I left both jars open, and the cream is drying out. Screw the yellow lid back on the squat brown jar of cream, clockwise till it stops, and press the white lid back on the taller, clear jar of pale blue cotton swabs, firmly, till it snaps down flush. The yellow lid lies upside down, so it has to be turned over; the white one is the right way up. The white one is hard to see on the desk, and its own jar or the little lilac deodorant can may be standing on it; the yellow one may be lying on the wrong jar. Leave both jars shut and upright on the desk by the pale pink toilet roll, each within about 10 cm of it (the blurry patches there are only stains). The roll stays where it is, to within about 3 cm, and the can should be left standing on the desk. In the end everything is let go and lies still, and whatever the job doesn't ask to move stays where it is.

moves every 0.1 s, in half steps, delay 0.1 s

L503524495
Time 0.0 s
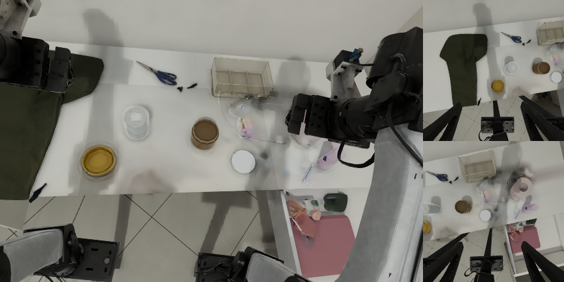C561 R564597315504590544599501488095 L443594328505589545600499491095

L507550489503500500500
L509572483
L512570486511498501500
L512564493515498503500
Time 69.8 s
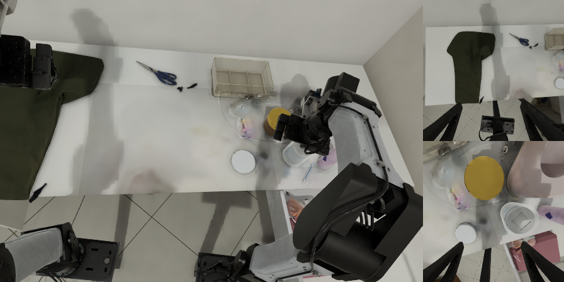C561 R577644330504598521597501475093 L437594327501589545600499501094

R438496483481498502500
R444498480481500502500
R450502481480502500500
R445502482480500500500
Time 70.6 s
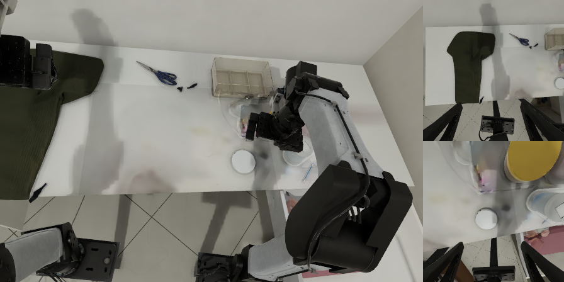C561 R558643327499600508598502482094 L437594327501589545600499501094

R480520490484502500500
R483522491484502500500
R484526490483502498500
R483526491483500498500
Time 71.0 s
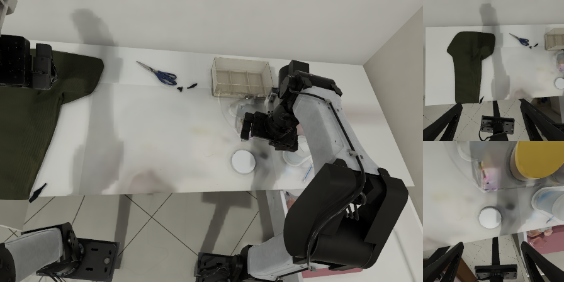C561 R555644327498600506598503483094 L437594327501589545600499501094

R484524490484500500500
R490522490486502498500
R494518489486502498500
R495518491488502497500
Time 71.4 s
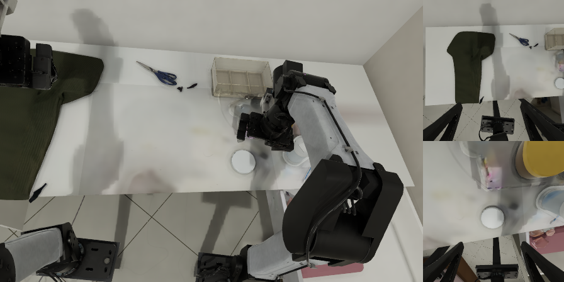C561 R553645327498600504599503483094 L437594327501589545600499501094

R497518490488502497500
R497516490489502499500
R497516490489502499500
R498514491489502499500
R499508493493502498500
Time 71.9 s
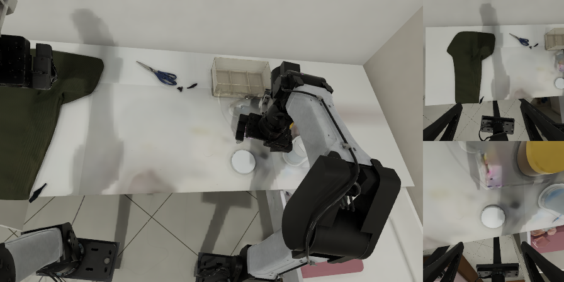C561 R553647326498600500599502483094 L437594327501589545600499501094

hold
R501496502
R501496502
R501496504
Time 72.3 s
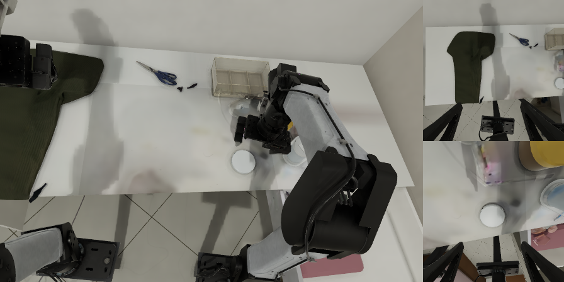C561 R553648325499600498598501482094 L437594327501589545600499501094

R500496503
R500498503
hold
hold
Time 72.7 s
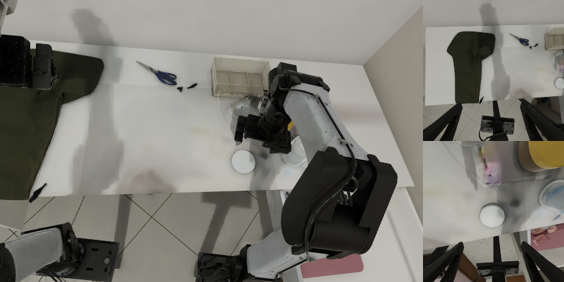C561 R553647326499600499598501482094 L437594327501589545600499501094

R500520500
R500540503
R498566501
R498584501
R500590503
R501590507
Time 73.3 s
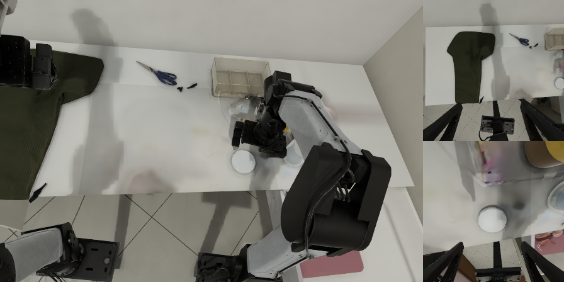C561 R553657325499600497598501482094 L437594327501589545600499501094

R500576510
R500564510
R500554503
R498548494
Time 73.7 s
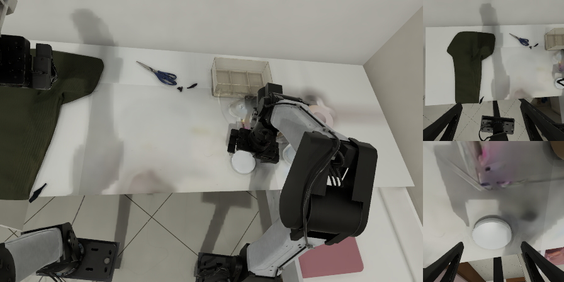C561 R553666326499600499598501482094 L437594327501589545600499501094

R498538491
R499530493
R499524496
R501522494
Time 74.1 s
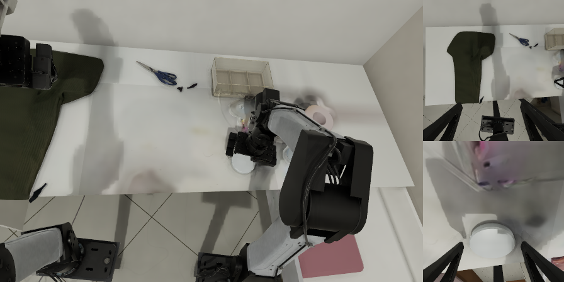C561 R553669326499600500598501482094 L437594327501589545600499501094

R500520490
R499518488
R497518487496500501495
R497518487496500501495
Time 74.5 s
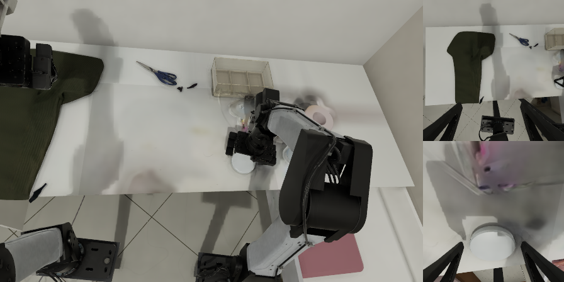C561 R553670326499600501598501482092 L437594327501589545600499501094

R499514488
R499508496
hold
hold
